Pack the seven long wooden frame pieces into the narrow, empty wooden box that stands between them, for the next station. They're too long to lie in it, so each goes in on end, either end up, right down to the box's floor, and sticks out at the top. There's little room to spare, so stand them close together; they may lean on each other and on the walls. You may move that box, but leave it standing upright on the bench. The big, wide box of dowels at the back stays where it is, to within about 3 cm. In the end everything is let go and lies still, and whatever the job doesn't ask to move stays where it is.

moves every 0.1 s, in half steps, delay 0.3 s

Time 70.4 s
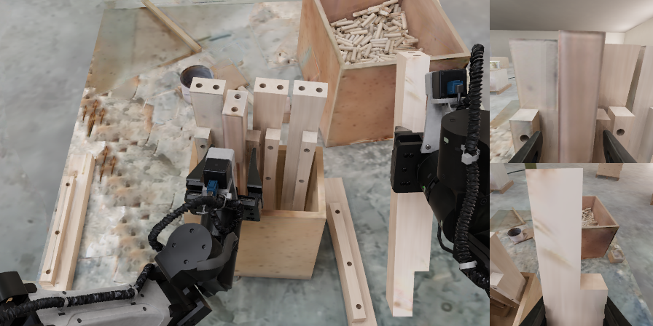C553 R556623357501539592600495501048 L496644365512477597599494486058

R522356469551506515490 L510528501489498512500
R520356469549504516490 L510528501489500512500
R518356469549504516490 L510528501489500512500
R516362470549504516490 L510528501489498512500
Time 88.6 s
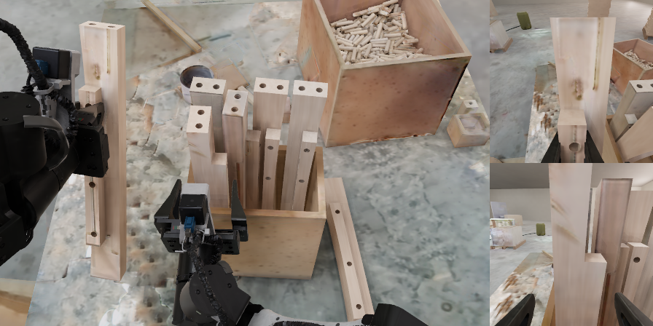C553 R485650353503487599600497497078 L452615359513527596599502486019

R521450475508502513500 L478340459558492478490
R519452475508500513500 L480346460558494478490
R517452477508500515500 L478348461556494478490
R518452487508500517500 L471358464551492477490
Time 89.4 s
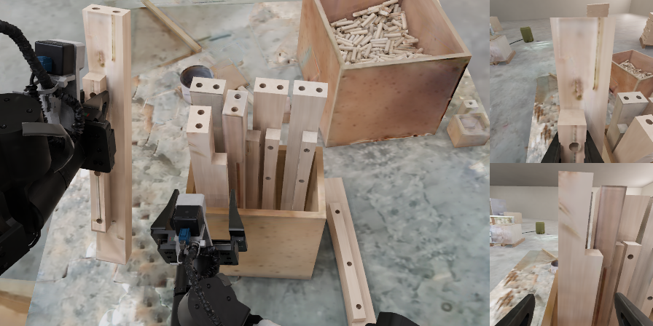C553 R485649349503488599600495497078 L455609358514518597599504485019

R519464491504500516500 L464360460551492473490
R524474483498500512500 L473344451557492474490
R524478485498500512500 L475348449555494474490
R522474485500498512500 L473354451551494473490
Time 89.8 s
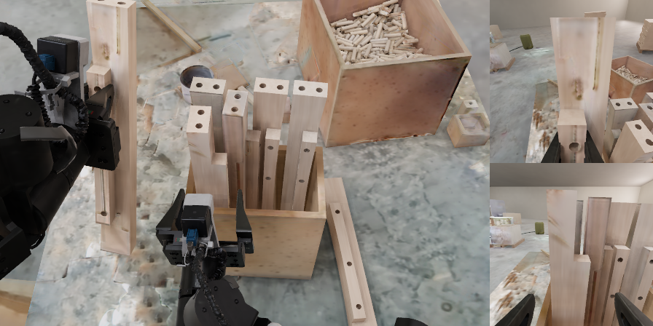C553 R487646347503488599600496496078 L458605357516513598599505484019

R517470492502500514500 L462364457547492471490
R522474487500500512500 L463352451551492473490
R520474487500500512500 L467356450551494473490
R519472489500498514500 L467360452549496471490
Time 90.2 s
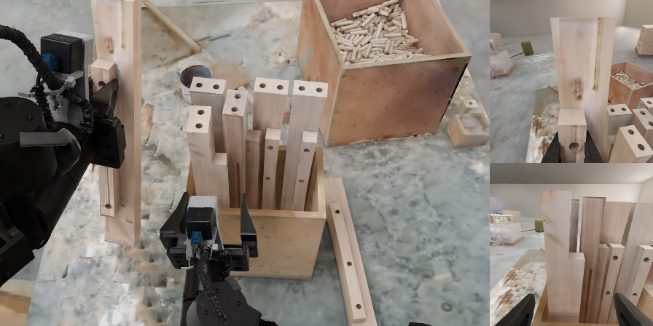C553 R489646346503490599600496496078 L460601356516508598598507483019

R515470494502498516500 L460368455545494472490
R542478494492498513500 L461362451547494471490
R542478494492498513500 L461362451547494471490
R536474495494498515500 L463366453547494471490
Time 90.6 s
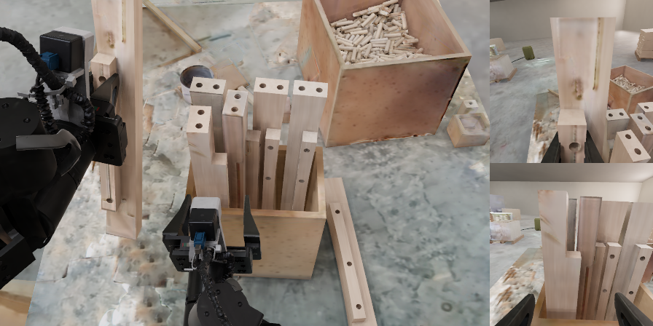C553 R490646345503492600600496496078 L461599355517505598598507483019

R548480497488498516500 L465360450548494469490
R538492501489498510495 L463366451546494469490
R563494500481498511495 L461370453544494470490
R575492500475496511500 L458376455540494470490
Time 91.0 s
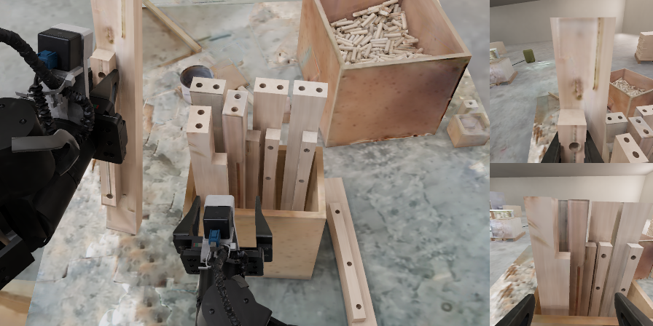C553 R494645343502497600600497498078 L461596354517501599598508483019

R591500500469496510500 L456380456540494470490
R596506497465494511500 L458382455538494471490
R594516495461494509500 L458384455539494473490
R588524494459492508500 L462390459537496473490
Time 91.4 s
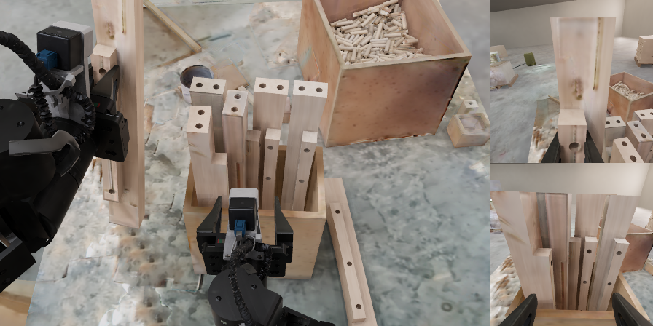C553 R504643343503508600600498497073 L462594354517499599598508483019

R588520492459492508494 L467404466533498475490
R587508490459492510494 L481430478526498480490
R587496488461494513495 L495460495516500488490
R585490486464494515500 L507484507507500493490
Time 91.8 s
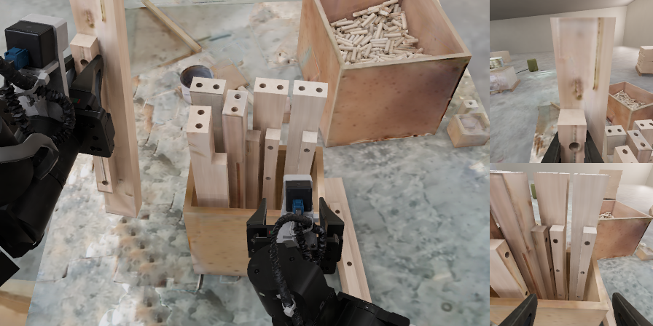C553 R517646343502524597600497499072 L458587350515490598599504486019

R583492485464492515500 L511498509
R579496487462492515500 L512504511
R576498494462492515495 L512508511
R570502498460490516495 L509510509
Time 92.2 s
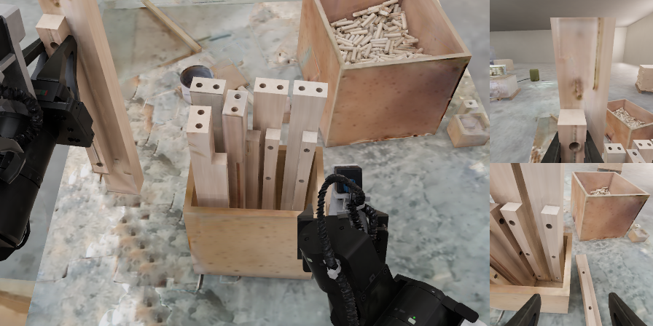C553 R533649343502544590600497500066 L455579347512480597599498487019

R560510510459486514494 L507508505
R549518522457484512500 L502506502
R529532538457482510500 L502506500
R518540546459480508500 L502506500
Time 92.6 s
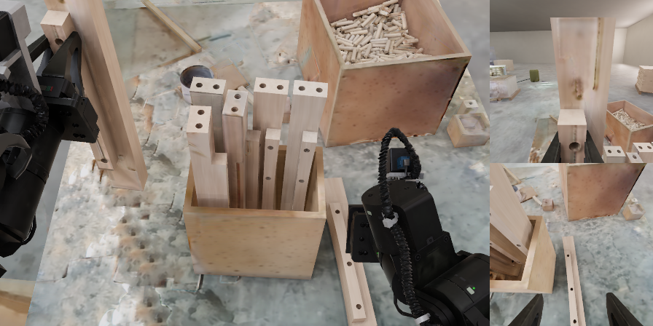C553 R548652344501563578600501497061 L456579348512480597599498487019

R509540551463482509500 L502506502
R508534555467484511500 L500504502
R506530560471486510494 L500506502
R506530562471488508494 L500506502
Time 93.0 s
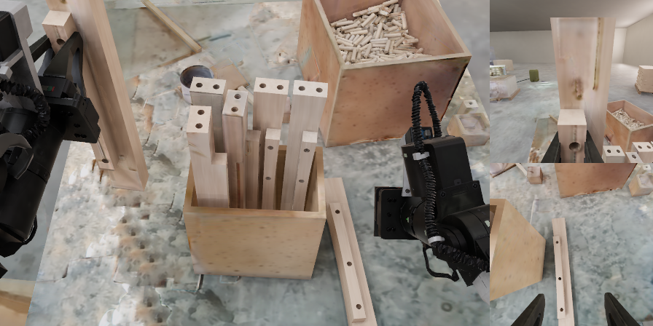C553 R557660351498580559600503499058 L456579348512480597599498487019

R509532563471490508494 L500506502
R511534563471492508500 L500504502
R512540559471492508500 L500504502
R509544553469494506500 L500506502
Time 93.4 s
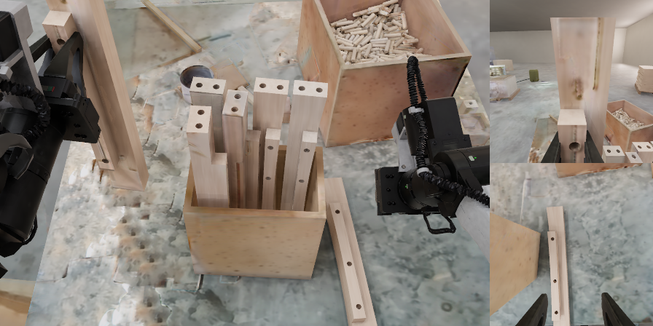C553 R559668361494590542600505503052 L456579348512480597599498487019

R498552543471494506500 L500504502
R488560534473494506500 L500504502
R478564519479496507500 L500504502
R471560512485498506500 L500504500
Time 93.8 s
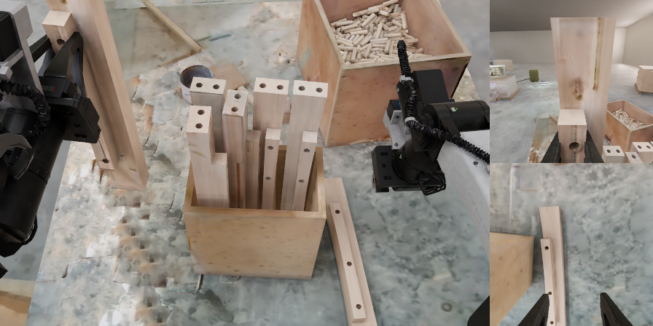C553 R561678375492596526600507505050 L456579348512480597599498487019

R475540507491500505500 L500504500
R469532506497500506500
R467532507499500506500
R468536504499502506500
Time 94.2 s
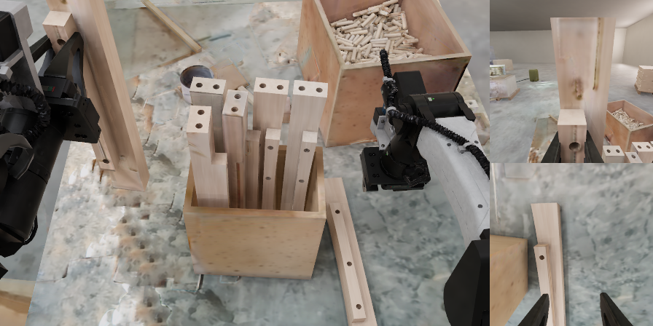C553 R559688377492598516600507505050 L456579348512480597599498487019

R473534508501504506500
R478530513503506506500
R482520515505508507500
R484518516505508507500
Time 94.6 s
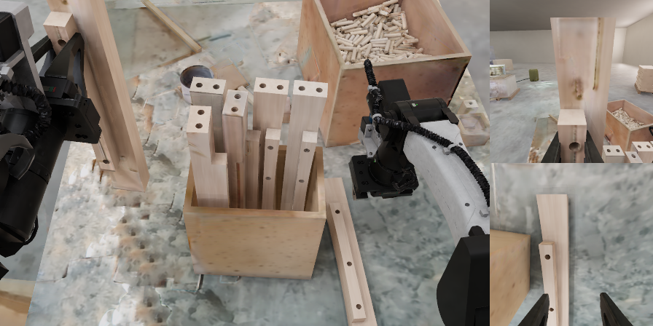C553 R555692375492599513599507508050 L456579348512480597599498487019

R484518514503508506500
R482518513503506506500
R481520511503506506500
R483522510503506506500
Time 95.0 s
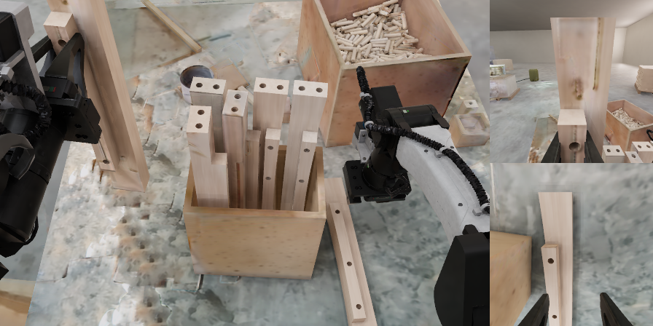C553 R553695375492599513599507508050 L456579348512480597599498487019

R489518510503506506500
R492510513503506506500
R494506513503506506500
R494506513503506506500
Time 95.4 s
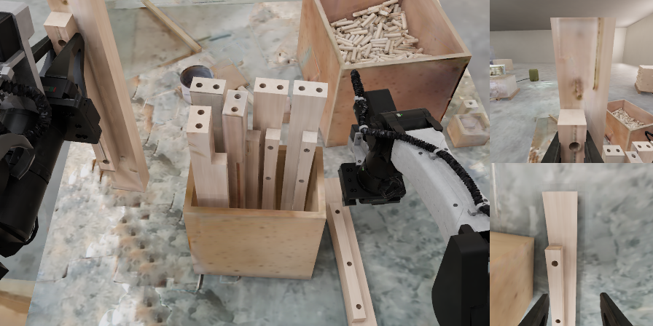C553 R551697375491599513599508508050 L456580348513480597599498487019

R494504513503506506500
R493506511503504504500
R495506507
R497504505
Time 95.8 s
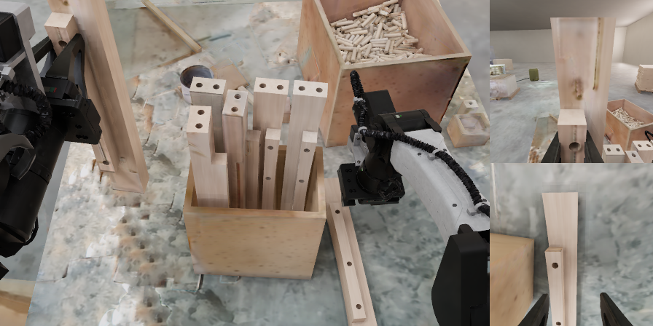C553 R551697376491599514599508507050 L457580348513481597599498487019

hold
hold
hold
hold
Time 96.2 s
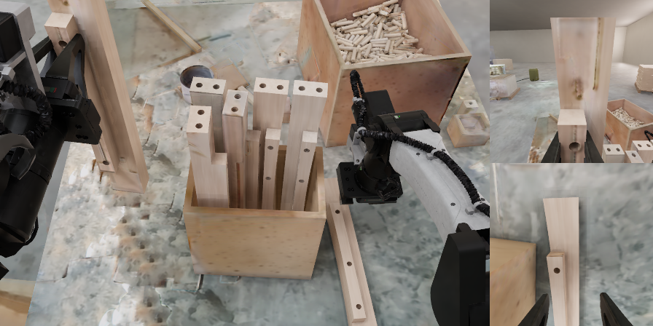C553 R551698377490598515599509505050 L457580348513481597599498487019

L510498497
L519498493
L540500484
L556500480
L568498479
L571498486502490500490
L571498488502488500490
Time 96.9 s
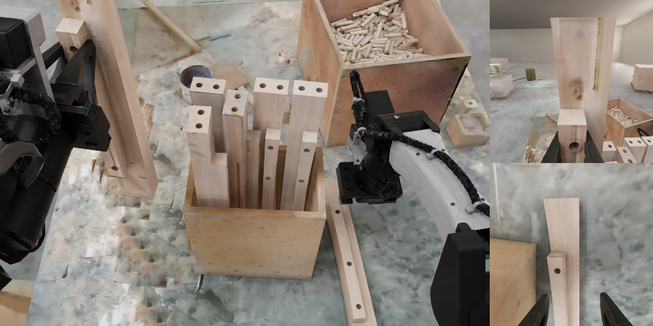C553 R551698377490598515599509505050 L461580346516481597599498483019

L567494487502486498490
L564490481504486497490
L562486479503486495490
L562480479505488493490
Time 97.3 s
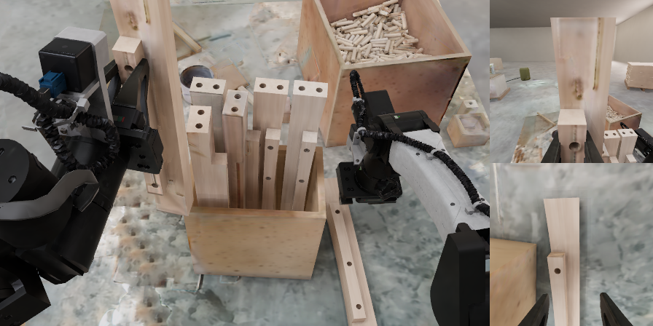C553 R551698377490598515599509505050 L477582340519483597598499480019

L563478477503488494490
R494506499500500500495 L565474489503490494490
R490512499500500500495 L566472499503492494490
R478532499498500498500 L554476527503492494490
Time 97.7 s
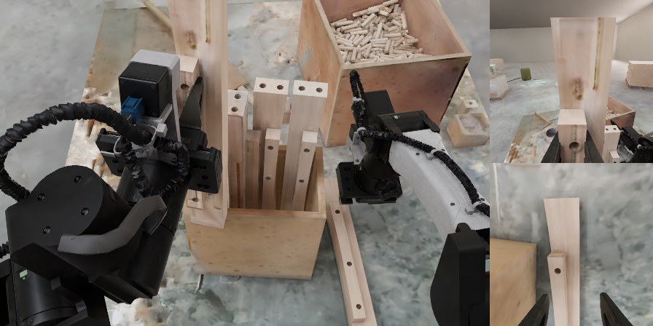C553 R551698377490598515599509505050 L490584336518482597598500482019

R469550498 L549482548503494495490
R477566497 L538484568
R488570500 L529486583
R501554506 L527494581
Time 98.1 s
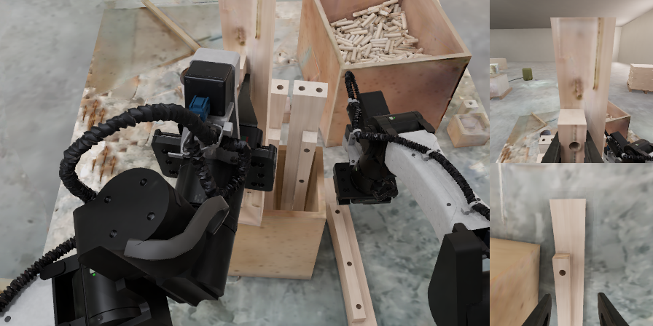C553 R548699377489598515599510507045 L499582337515481597599498484019

R506536511506504499500 L532506568501508504490
R506520511506504499500 L535514552501510506490
R505510507 L535526536499510506490
R507504505 L532530524499510506490
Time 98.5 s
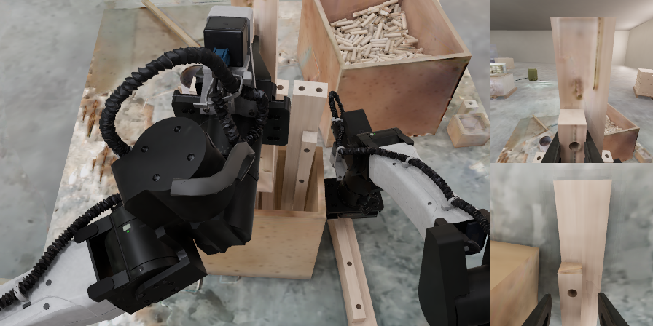C553 R545710376490599512599510508045 L500580350509479597599495490019

R506506501 L527534519499508504490
R508506499 L525540519499506506490
R508506499 L518532516
R506504499 L512516511
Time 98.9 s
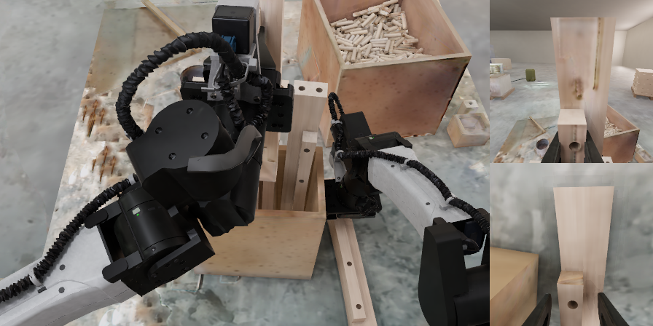C553 R545711377489598514599510508045 L502583354512480597599496487019

R506500501 L507506507503504495490
R506500501 L503506506503502495490
R506498501 L503508506503502495490
R504498499 L501504504503502495490
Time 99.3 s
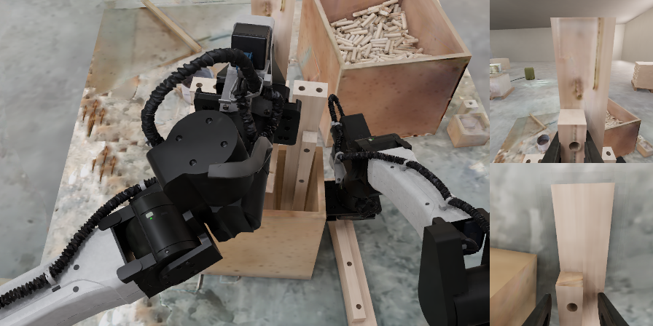C553 R545712376489598513599510507045 L505589355513482597599500486019

L496496503505502493490
L494488501505502493490
R502496502 L494484501505502493490
L492482501505502493490
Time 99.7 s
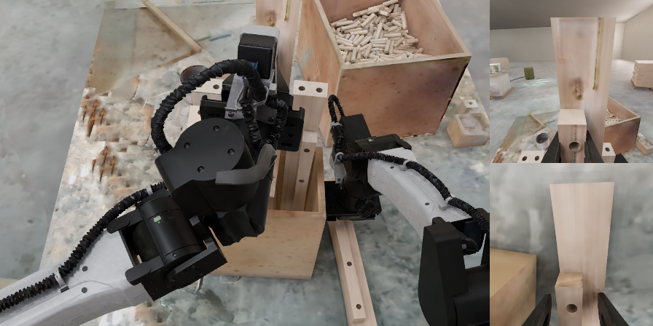C553 R545712376489599513599510506045 L506592356514483598599500486019

L492482501505502493490
L492484501503502495490
L494488499
L495490497
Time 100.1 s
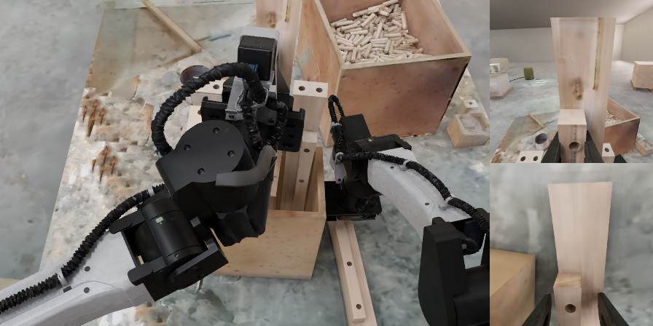C553 R545712376490599513599509506045 L506592356514482597599499486019

L495492497
L495494497
L498496498
hold
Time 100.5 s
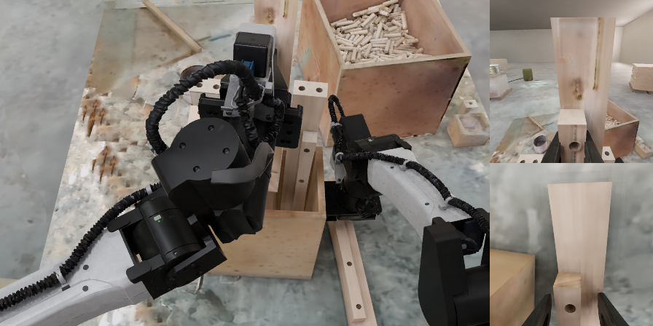C553 R545712376490599513599509506045 L505591356514480597599498485019

hold
hold
R500498500500500500460 L500510500
R500498500500500500460 L500522500
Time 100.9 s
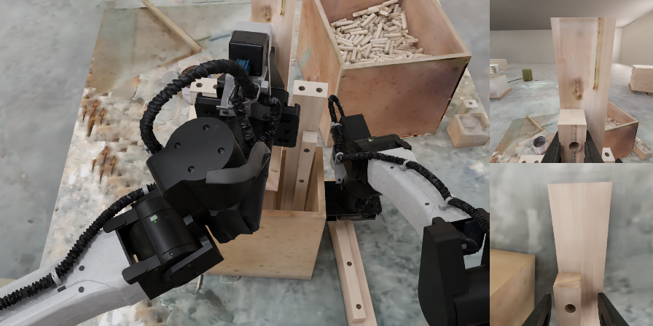C553 R545712376490599513599509506045 L505590356514480597599498485019

R506486501500500500477 L500542502
R510472503502500500480 L500558502
R523446503504500499480 L501566504
R533418504504500499480 L501566504
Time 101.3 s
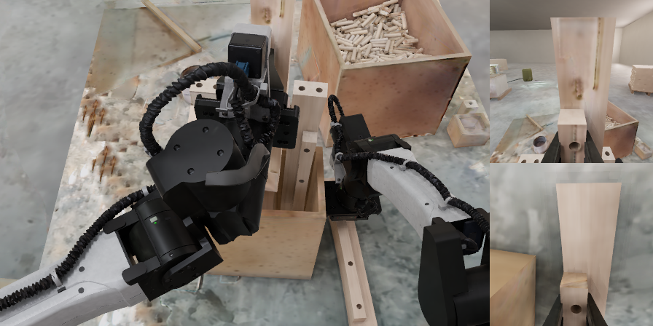C553 R545712376490599514599509506020 L504592356514480597599498485019

R537402503506500501490 L497552505
R532386496514498500490 L494544503503500494490
R524376483520496501490 L494538501505500491490
R516362472524496501490 L492538499505498491490
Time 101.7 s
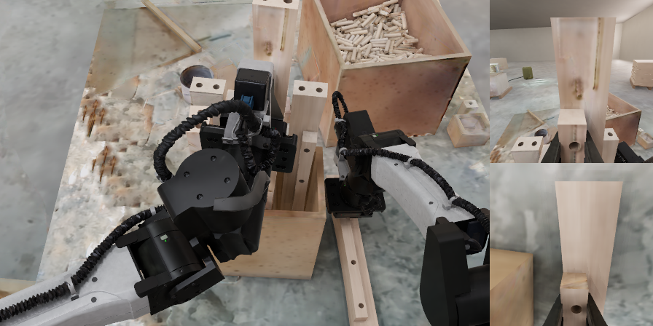C553 R548708378491599514600509504020 L505605357515483597599501485019

R513384474522496501490 L494526499503498494490
R510396468524498499490 L496532499503498494490
R505408465528500498490 L495540497503498494490
R501404464532500498490 L495554497
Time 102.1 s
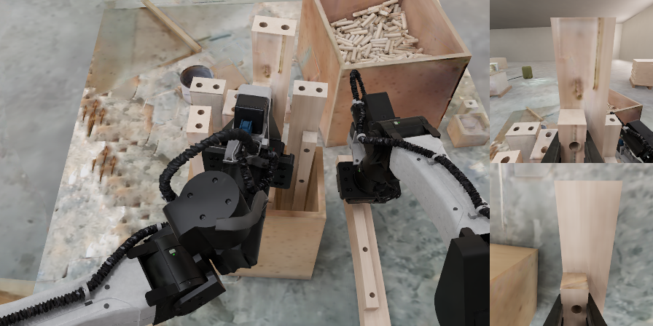C553 R550692377490596525599509505020 L505612357515482597599500485019

R498384474542502500490 L497560496
R490368487551502501490 L499558496
R489368491553502503490 L501556496
R489374491551504503490 L503562495
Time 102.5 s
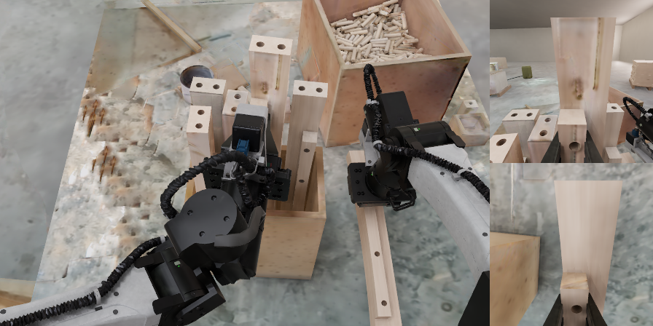C553 R553685371492595529600507505020 L504619357515481597599499485019

R491376491551506503490 L506570497
R493380491551506503490 L510576499
R493374491553506503490 L512584502
R495368493557506502490 L515590504497498505490
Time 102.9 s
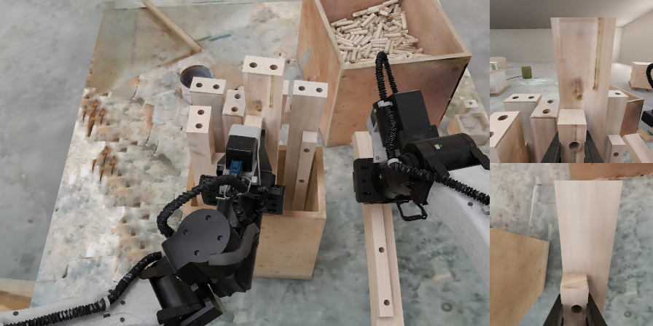C553 R551668366493587548600505506020 L503626356514479597599496485019

R495366493557506504490 L513592504497498506490
R495362493559506504490 L510582503497498506490
R495358493559508506490 L510574503
R495358495559508506490 L510564501
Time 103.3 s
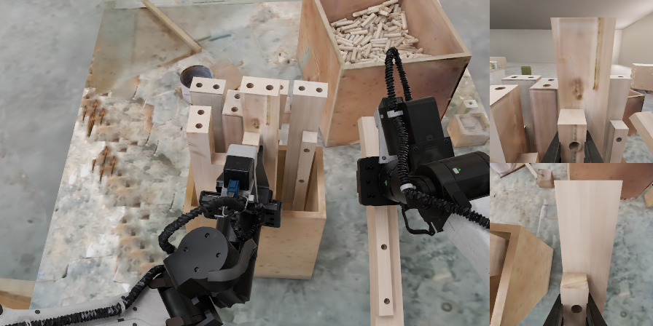C553 R550655362495578562600502505020 L503635356514479597599496485019

R497356492561508506490 L510558501
R499352490564508507490 L508558501497498505490
R499352490564508507490 L508556501497498506490
R500344488564508507490 L508552503497498506490
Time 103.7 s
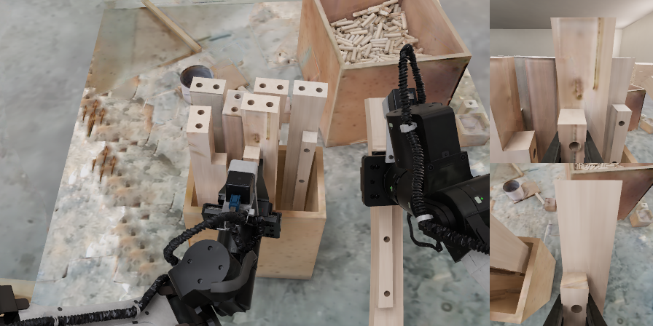C553 R549644358496568573600501505020 L503640356514479597599496485019

R500340488566508507490 L510546503495498507490
R502338486566508507490 L510542503495498509490
R504330481568508509490 L510540501495498509532
R508354485560508508490 L508540503495498509532
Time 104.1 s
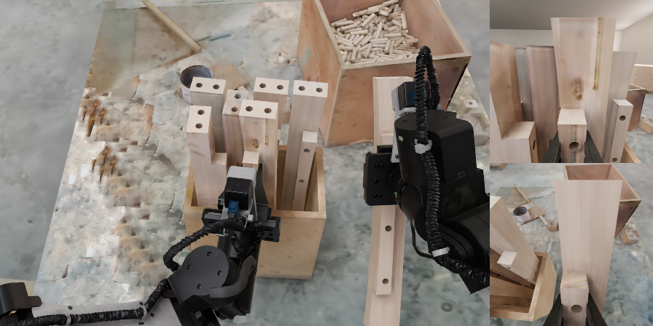C553 R547630355498553585600499503020 L503643356514478597599494485019

R510348483560508510490 L510544503495498511525
R509344479562508510490 L513556506490498517500
R506332473566506509490 L513556506489498520500
R509348475560506512490 L508544503490498517500
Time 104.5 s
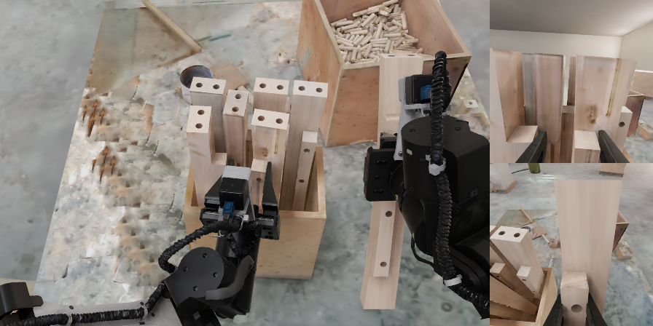C553 R546620352499539592600498502020 L502640355513474596598490484050

R514338470562506514490 L504534501492498515500
R515334466562508514490 L504528501493498511500
R514354470554506513490 L502520502495498509500
R515342464558506514490 L499506490497498505500
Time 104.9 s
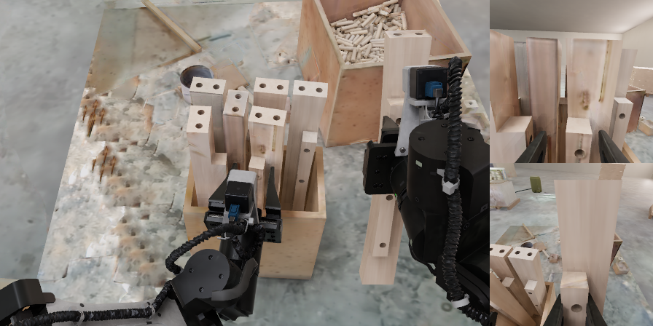C553 R545611351500527596600496501020 L503644356513477596599493485050

R521358465553506515490 L498500488
R520338457559504518490 L495492478
R522352457553504519490 L492484485
R524354454553504519490 L488480486
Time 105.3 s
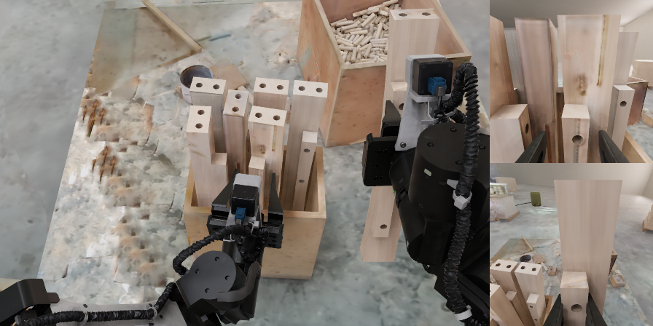C553 R543603350501515599600493500020 L504649355514481597599498485050

R526356454551504519490 L481464462503498495500
R528354452551502519490 L475454437503498495500
R528366454547502520490 L476450445505498493500
R528374456543502520490 L475450467507496489500
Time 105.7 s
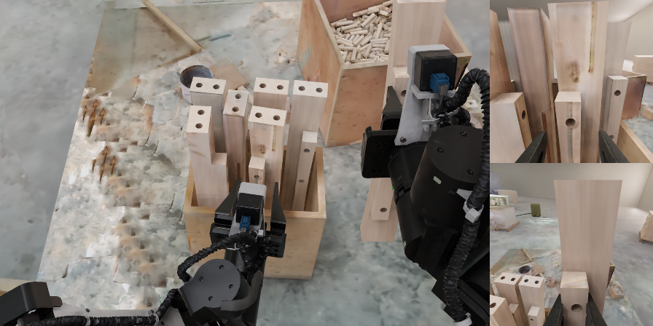C553 R542597349502507600600492499020 L505650353515483597599500485050

R528384456539500521490 L453458478499494492505
R529390458537500521490 L431460469491494493505
R527394458537500521490 L405454473485494494508
R527394458537500521490 L400456479481494491505
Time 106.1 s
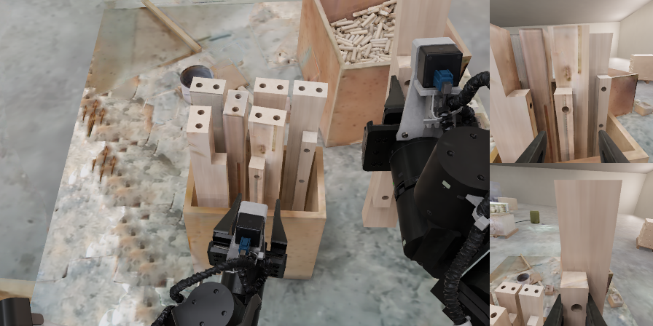C553 R542593348503501600600492497020 L505648345516483597599501484051

R525400460535500521490 L400480491475494497508
R522418471529500520490 L405504497470496504506
R512446484520500515490 L401514501467496509508
R498478500511498509490 L403512499467498509506
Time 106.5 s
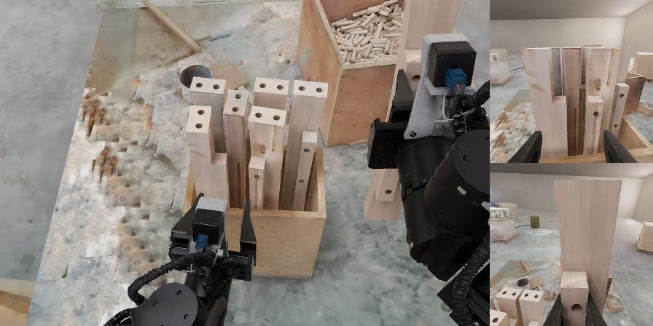C553 R543588346503495600600494497020 L492640341514488598599497486060

R491498509 L409504496466500505508
R487508512 L410490494468500500506
R487514512 L408484488469500498509
R487516512 L407486482469500498506
